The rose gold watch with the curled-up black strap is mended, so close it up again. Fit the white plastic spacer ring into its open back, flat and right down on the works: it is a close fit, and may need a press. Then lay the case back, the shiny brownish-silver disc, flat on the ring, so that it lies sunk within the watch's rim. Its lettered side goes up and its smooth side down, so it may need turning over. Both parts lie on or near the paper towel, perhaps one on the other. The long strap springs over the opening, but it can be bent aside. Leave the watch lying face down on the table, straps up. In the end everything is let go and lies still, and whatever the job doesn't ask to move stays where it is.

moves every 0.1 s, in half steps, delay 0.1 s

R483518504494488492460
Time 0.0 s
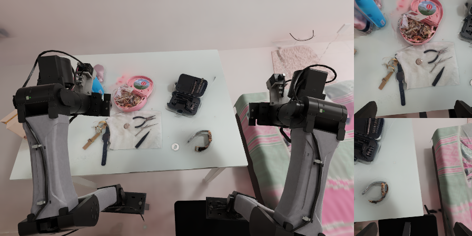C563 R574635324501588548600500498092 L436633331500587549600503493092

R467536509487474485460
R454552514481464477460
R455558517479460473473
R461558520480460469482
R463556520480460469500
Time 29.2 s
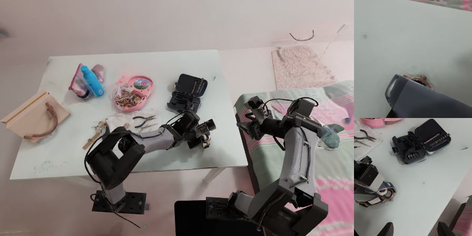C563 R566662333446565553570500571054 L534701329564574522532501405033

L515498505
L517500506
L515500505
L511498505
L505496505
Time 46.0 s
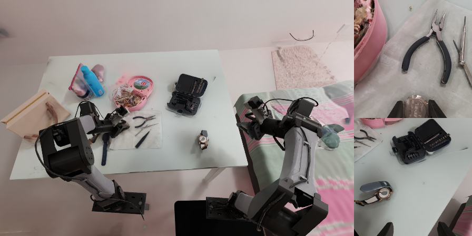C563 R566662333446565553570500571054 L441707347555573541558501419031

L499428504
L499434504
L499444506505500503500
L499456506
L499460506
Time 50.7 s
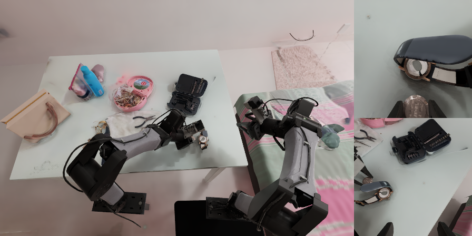C563 R566662333446565553570500571054 L522698325563576517528499404031

L524502530510492494500
L520502529508492494500
L518502529507492495500
L517502526507492495500
L517502526507492495500
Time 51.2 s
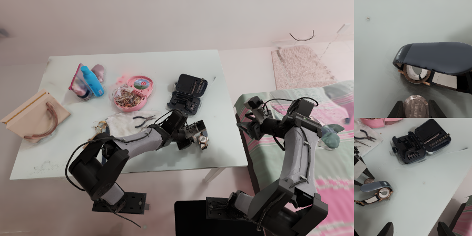C563 R566662333446565553570500571054 L523698325563575518528499404031

L516502522507494495500
L513496517507496495500
L509492514507498495500
L506492510
L503496505
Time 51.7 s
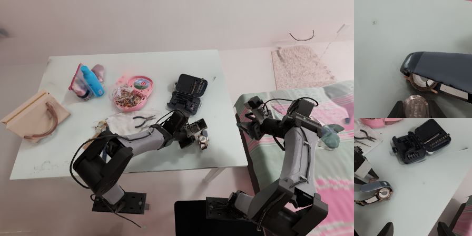C563 R566662333446565553570500571054 L525699328564574522531501405031

hold
hold
L498502498
L498502498
L498502498
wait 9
L515506495498498502500
L528510494
L536512494
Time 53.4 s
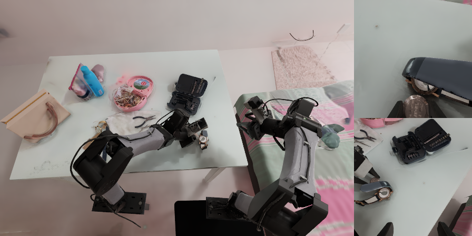C563 R566662333446565553570500571054 L526699329564573523531502405031

L523508499
L520504504500492500500
L519500508500492498500
L521502507500494498500
L521502507
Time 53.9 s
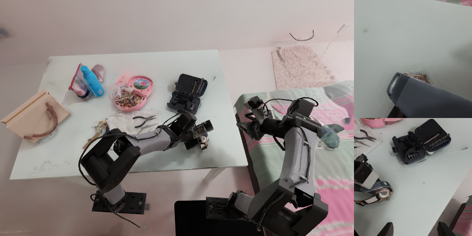C563 R566662333446565553570500571054 L531701327563574521531501405031

L517500508
L519498508503496497500
L521500509503496497500
L518500510503496497500
L514498509503496497500
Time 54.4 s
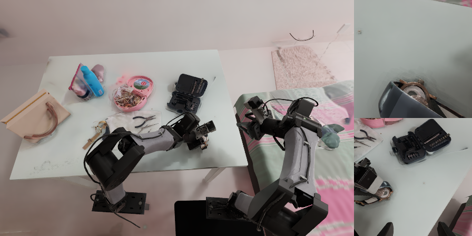C563 R566662333446565553570500571054 L534702327563575521531500405031

L508494510505496495500
L506492510505496495500
L506494510503496495500
L506494508
L505496505
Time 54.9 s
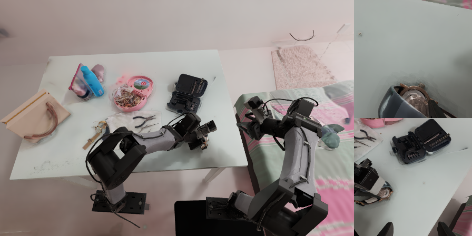C563 R566662333446565553570500571054 L535702328563574522532501405031

hold
hold
hold
L498504498
L498504498
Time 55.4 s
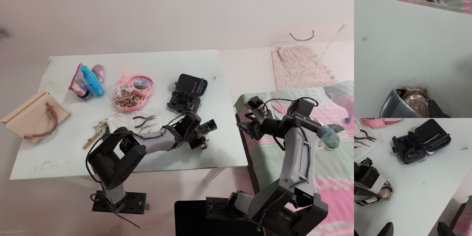C563 R566662333446565553570500571054 L535701328564573524533501406031

L497504497
L497506497
L497506497
L497504497
L497504497
L497504497
L497504497
L497504497
L497504497
L497504497
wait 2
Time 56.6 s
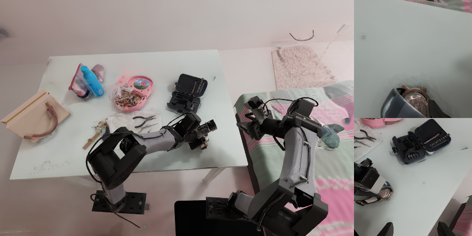C563 R566662333446565553570500571054 L535702328564573523533501406031

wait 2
L502504502502504500500
L503510503502506500500
L503508503
L503504503
L505496503
L505494503
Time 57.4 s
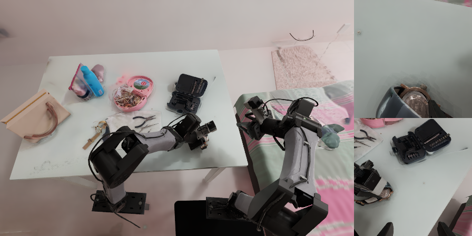C563 R566662333446565553570500571054 L535704328563574523533501406031

L505494503
L506494501
L506496501
L504496501
L504496501
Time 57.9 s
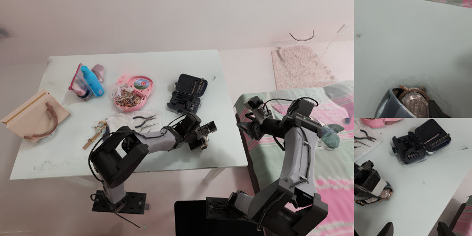C563 R566662333446565553570500571054 L535704328564574522531502405031

L503496503
L503496503
L503496503
L502496502
L502496502
L502496502
L502496502
L502496502
L502496502
L502496502
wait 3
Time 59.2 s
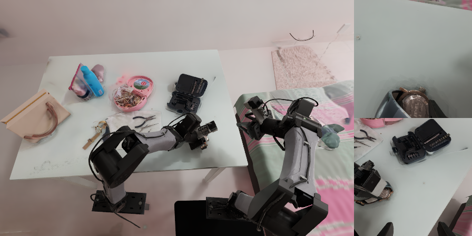C563 R566662333446565553570500571054 L536703328564573522530502405031

hold
L498500502
L497500503500496500500
L497500503
hold
L497500503
hold
L497500503
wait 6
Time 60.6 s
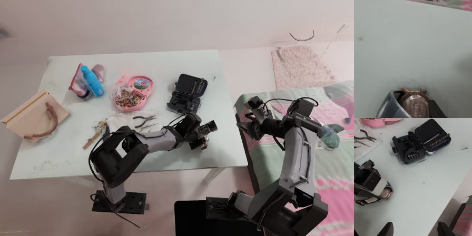C563 R566662333446565553570500571054 L536703328564573523532502405031

hold
hold
hold
hold
hold
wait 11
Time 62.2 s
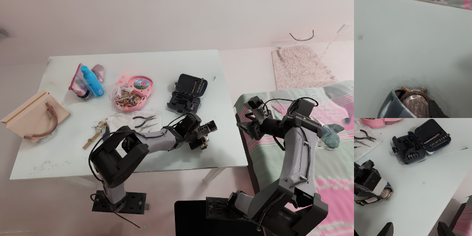C563 R566662333446565553570500571054 L535703328564573523532502405031

hold
L500500498500500500514
hold
L500500500500500500496
L500498500500500500494
L502498500500500500495
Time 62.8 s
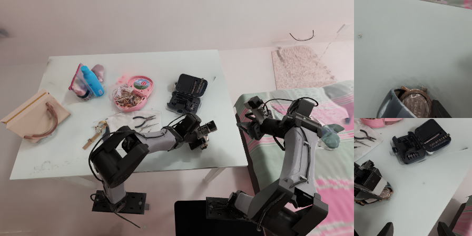C563 R566662333446565553570500571054 L535703328564574523532502405037

hold
hold
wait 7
L496488499500504500500
L490478498500508500500
L484472498500508500500
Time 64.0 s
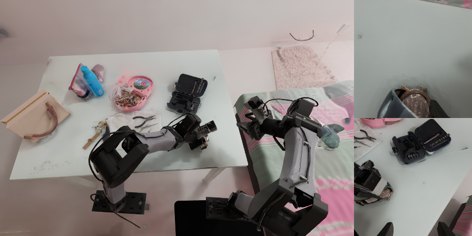C563 R566662333446565553570500571054 L535704328564574523532502405035

L480466498500508500500
L479462495500508498500
L475464492498508500500
L463466492498508500500
L453470489498510502500
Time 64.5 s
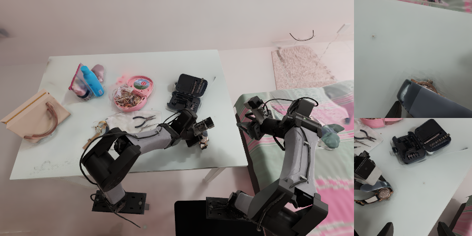C563 R566662333446565553570500571054 L531698330564573524533503406035

L462482485496510501500
L460494479495510503500
L459504472493510505500
L457506474493510505500
L462500479493510503500
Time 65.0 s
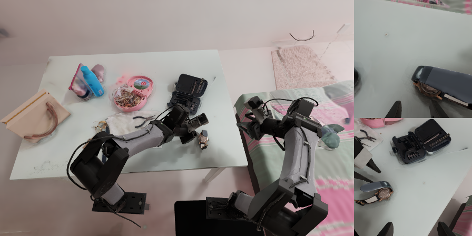C563 R566662333446565553570500571054 L526693332565572525533503406035

L470500479495510503500
L473504475493510503500
L473504473493510503500
L473504475493510503500
L473504475493508503500
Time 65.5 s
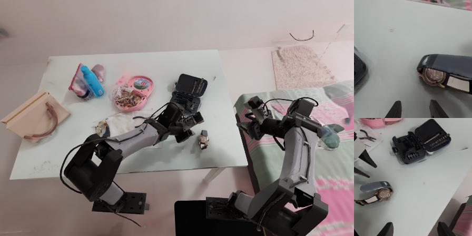C563 R566662333446565553570500571054 L520692333564572525533503406035

L481504475493510503500
L485508474493508503500
L489508475494508501500
L491508477496508501500
L493508478496508501500
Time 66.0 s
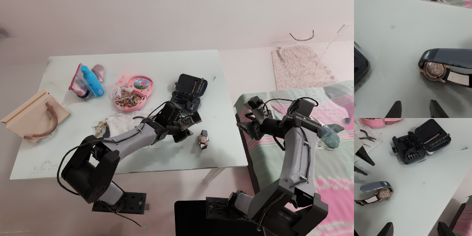C563 R566662333446565553570500571054 L518691332564573524532503405035

L492506480496508501500
L494504482496506501500
L495504487496504501500
L498504491
L499504496
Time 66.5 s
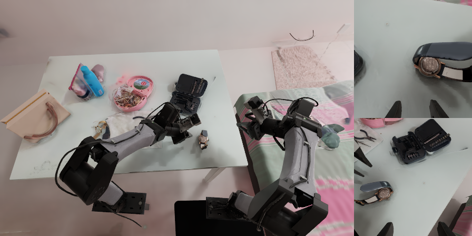C563 R566662333446565553570500571054 L517692330565573521530502404035

hold
hold
hold
hold
hold
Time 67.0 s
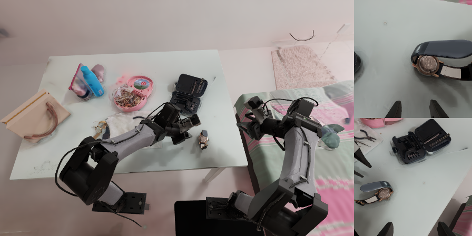C563 R566662333446565553570500571054 L517692330565574520529501404035

hold
hold
hold
hold
hold
